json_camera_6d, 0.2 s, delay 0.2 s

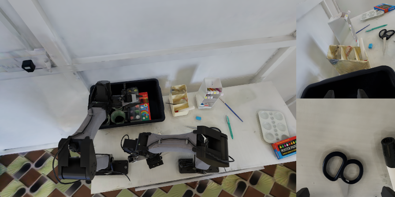R 30 284 811, 19 43 88, -29 -83 47, 87. L -38 6 783, 96 -7 26, 10 99 -11, 29. Camera 900, -2 -49 -87
{"right": {"position": [0.030, 0.284, 0.811], "rotation": [-0.940, 0.340, 0.030, -0.287, -0.834, 0.471], "gripper": 0.087}, "left": {"position": [-0.038, 0.006, 0.783], "rotation": [0.251, -0.131, -0.959, 0.104, 0.989, -0.108], "gripper": 0.029}}

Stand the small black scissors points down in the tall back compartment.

{"right": {"position": [0.032, 0.301, 0.833], "rotation": [-0.938, 0.345, 0.028, -0.292, -0.832, 0.471], "gripper": 0.088}, "left": {"position": [-0.038, 0.006, 0.782], "rotation": [0.251, -0.132, -0.959, 0.104, 0.989, -0.108], "gripper": 0.029}}
